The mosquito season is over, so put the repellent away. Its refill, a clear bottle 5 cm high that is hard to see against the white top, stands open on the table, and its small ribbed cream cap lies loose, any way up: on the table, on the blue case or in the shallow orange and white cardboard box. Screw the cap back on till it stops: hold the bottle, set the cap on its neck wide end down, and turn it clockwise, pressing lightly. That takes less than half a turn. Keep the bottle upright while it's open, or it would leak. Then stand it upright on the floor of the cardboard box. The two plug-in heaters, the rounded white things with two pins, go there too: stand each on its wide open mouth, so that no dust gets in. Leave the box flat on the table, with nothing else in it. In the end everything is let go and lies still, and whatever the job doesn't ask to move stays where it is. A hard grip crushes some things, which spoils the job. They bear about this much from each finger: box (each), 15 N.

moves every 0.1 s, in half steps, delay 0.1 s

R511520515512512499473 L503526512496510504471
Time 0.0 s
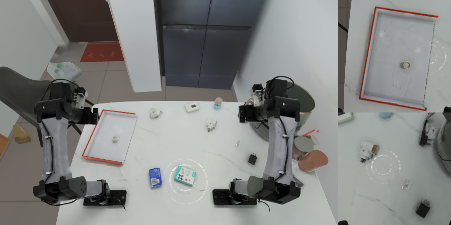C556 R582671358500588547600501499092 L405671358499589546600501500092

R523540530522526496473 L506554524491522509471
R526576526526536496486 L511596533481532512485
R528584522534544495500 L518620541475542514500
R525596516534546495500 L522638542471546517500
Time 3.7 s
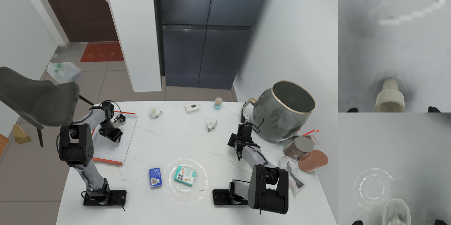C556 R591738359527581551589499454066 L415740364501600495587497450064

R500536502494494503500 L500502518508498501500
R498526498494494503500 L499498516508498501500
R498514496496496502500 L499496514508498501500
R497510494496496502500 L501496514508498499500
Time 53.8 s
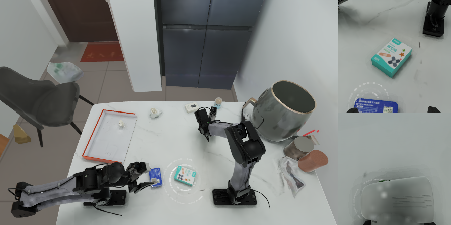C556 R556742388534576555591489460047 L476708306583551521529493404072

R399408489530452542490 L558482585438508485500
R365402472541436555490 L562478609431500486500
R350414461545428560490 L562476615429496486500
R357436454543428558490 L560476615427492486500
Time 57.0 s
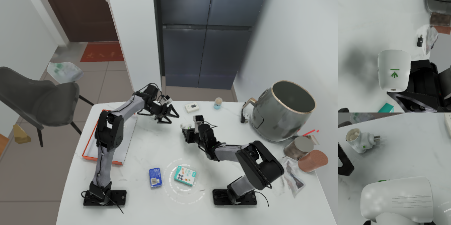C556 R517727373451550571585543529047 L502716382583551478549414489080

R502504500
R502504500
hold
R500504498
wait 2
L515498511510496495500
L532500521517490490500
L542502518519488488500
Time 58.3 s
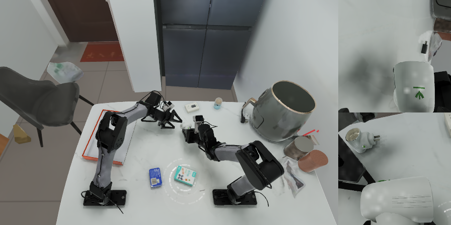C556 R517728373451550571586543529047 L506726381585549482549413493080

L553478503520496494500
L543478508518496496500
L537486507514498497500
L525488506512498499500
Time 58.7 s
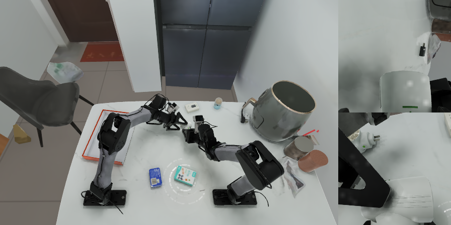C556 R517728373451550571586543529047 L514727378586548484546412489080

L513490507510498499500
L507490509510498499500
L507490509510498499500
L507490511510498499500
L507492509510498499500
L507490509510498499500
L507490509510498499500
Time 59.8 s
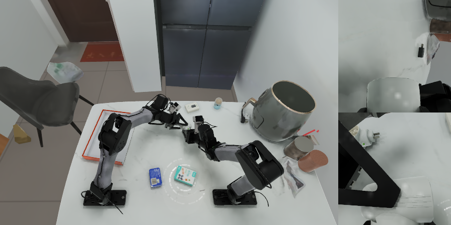C556 R517728372450551570585543529047 L516726378587547485545412487046

R500496504 L501496508504498502460
R500494504 L501494506504498502460
R500496504500502500516 L501494506
R500496502500502500516 L501494506
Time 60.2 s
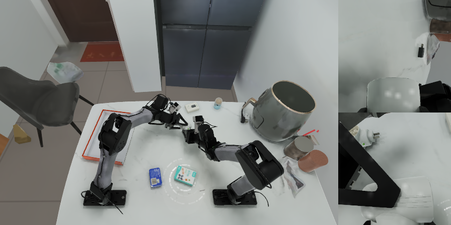C556 R517728372450551570585543529047 L516726378587547485545412487046

R500496502500502500514 L501494506
R500496504 L502488498
R500496504 L504486496499504494490
R500496502 L503484494499504494490
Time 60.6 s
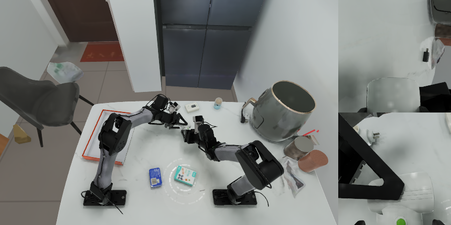C556 R517728372451551570585543529061 L515727379586550489549414486046

R516500477494500497500 L472498474503520508490
R532504449485500491500 L442510453504534520490
R546482426485498491500 L405512448507548534490
R556470411485498491500 L377518445508554543490
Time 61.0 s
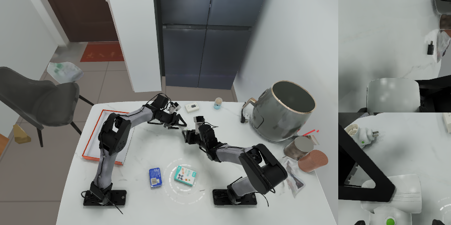C556 R519726370451552570586543528061 L513727377582555483551417478046

R549464423487498493500 L336524444509564557490
R541466438490498495500 L307544431506574570490
R529474459492500497500 L293558428505580578490
R518466476498500500500 L289568428503584584490
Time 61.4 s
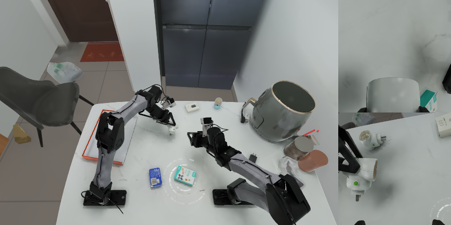C556 R525714360451550571586543529061 L495721376563574476556436448046

R507470489 L294566438503582584490
R504476498 L299556451507580580490
R502486500 L300546461511578581490
R502490500 L294534464513576583490
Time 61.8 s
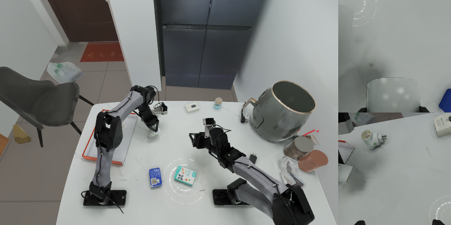C556 R527712358451551571586543528061 L470727373523593473550464421046

R500488502 L292514462517574583490
R500486504 L299498474523574580490
R498486502 L307494479525572576490
R498486502 L318500480523568574490
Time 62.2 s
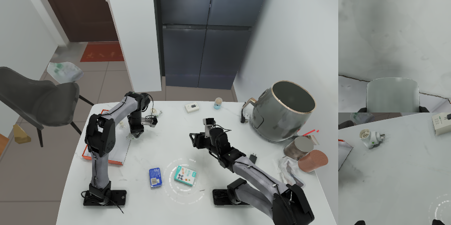C556 R527712358452552571586542528061 L444729368482597484527489404046

R498492498 L347522477516552563490
L377538477510536549490
L422554481503520532490
L450564478496506520490
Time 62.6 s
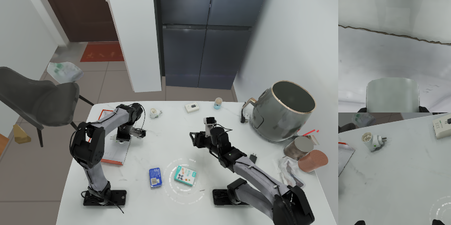C556 R527710359451550571586543528061 L425733363458591502503503400046

L466554477491502515490
L465548471485500515490
L465538467483500518490
L465532467481498518490
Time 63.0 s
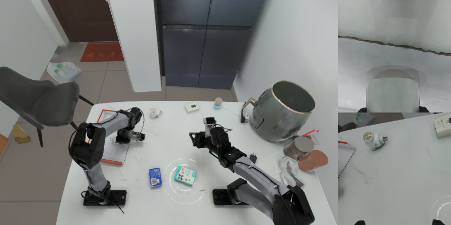C556 R527710358451550571586543529061 L424738363457590506501507400046

L465528465481498518518
L465526465479498518518
L465526465479498518517
L465526463479498518500
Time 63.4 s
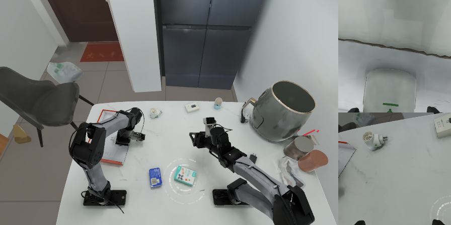C556 R527710358451550571586543529061 L424739363457590506501507400062

L467522465481498516500
L475510472487498511500
L486500481491500507500
L493498489494500505500
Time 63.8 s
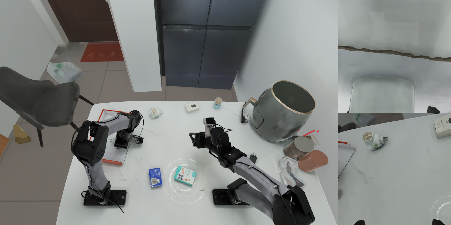C556 R527710358451550571586543529061 L420742360452588501501501400063

L497498490
L499500494
L500502496
hold
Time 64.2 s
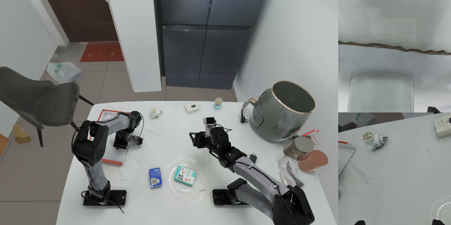C556 R527710358451550571586543529061 L419741359450587499501499400063

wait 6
L513468487494498497500
L522438472486496497500
L559416507492490475509
L597404550504484451509
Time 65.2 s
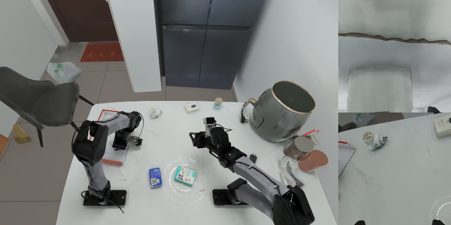C556 R527710358451550571586543529061 L420738357449586493502494400065

L623422596514478431505
L632448613515474418500
L629474617508472413500
L623480622508470411500
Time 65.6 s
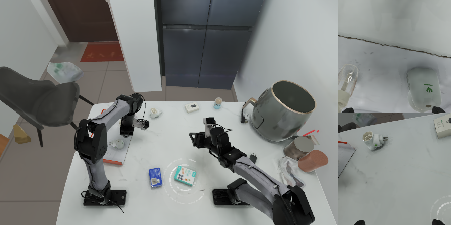C556 R527710358451550571586543529061 L436727373477597499510502401072

L622470628510470413500
L626460633514472412500
L615458624517476420500
L600460614516478428500
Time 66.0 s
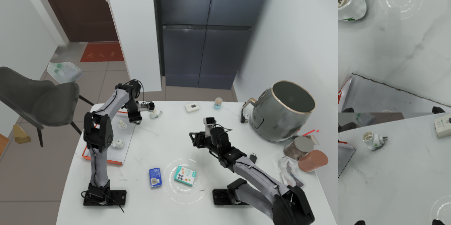C556 R527710358451550571586543529061 L450726393512599502525499403072

L577466594517484444500
L558468583518488458500
L541470559515494471500
L532468547516496477500
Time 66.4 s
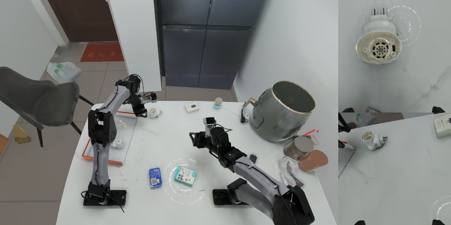C556 R527710358451550571586543529061 L457726403531595506533495406072

L527470538514498481500
L523470534514500481500
L523470534515500483500
L523470534515500483500
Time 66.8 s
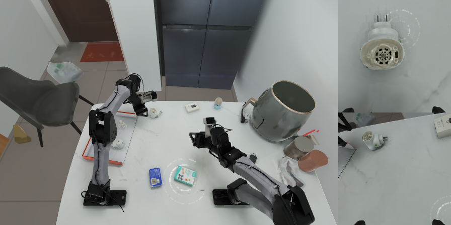C556 R527710358451550571586543529061 L458725404533594507534495406072

L519474532513500485500
L514484523509500489500
L509494511506500495500
L504502504
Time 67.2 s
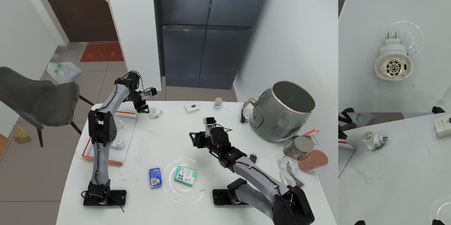C556 R527710358451550571586543529061 L461722408539591512534498406072

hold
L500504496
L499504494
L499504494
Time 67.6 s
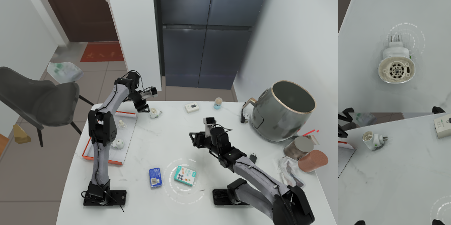C556 R527710358451550571586543529061 L461721409540591513534499406072

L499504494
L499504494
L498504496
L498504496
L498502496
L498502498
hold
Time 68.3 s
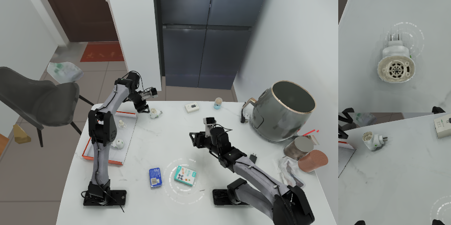C556 R527710358451550571586543529061 L461722408539591512534498406072

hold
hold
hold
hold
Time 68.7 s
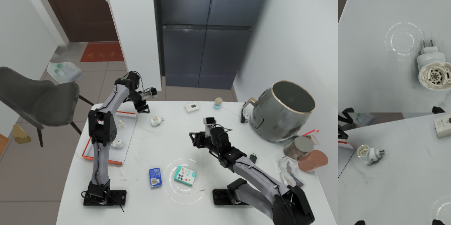C556 R527710358451550571586543529061 L461722408539591512534498406072

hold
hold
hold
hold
